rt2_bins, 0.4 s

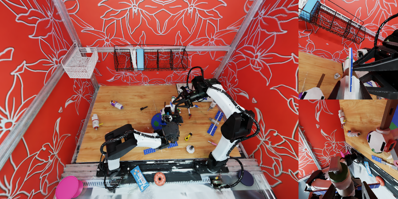R 305 -88 274, -12 88 -45, -12 -47 -88, 41. L 275 -67 269, 98 -15 9, -18 -89 42, 28. Camera -148 96 863, 64 -2 -77, -3 -100 1

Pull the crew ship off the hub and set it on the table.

0 128 128 128 128 128 128 146 129 127 128 128 128 128 255
